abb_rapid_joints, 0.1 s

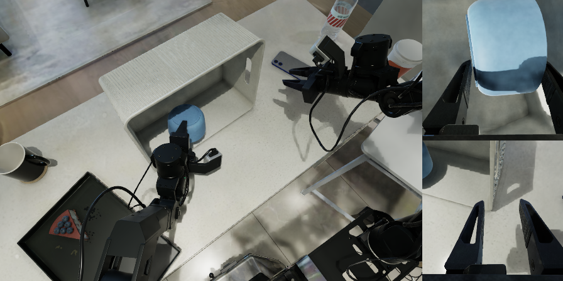R joints -13 102 -42 -33 30 -19, 436 -350 201, 81 31 -50, 37 -93 2, 34. L joints -40 146 -82 -46 4 92, 490 -61 86, 73 -54 -41, -33 24 -91, 64. Camera 193 34 724, 34 -21 -92, -52 -85 0
T_ROB_R: MoveAbsJ [-13.3,101.9,-41.8,-32.7,30.0,-18.9], vmax, fine, tool0;
T_ROB_R: g_MoveTo 34.1;
T_ROB_L: MoveAbsJ [-40.1,146.3,-82.2,-46.2,4.4,92.3], vmax, fine, tool0;
T_ROB_L: g_MoveTo 63.9;

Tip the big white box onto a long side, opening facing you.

T_ROB_R: g_MoveTo 35.3;
T_ROB_L: MoveAbsJ [-39.8,148.2,-86.9,-43.3,4.1,92.4], vmax, fine, tool0;
T_ROB_L: g_MoveTo 57.3;
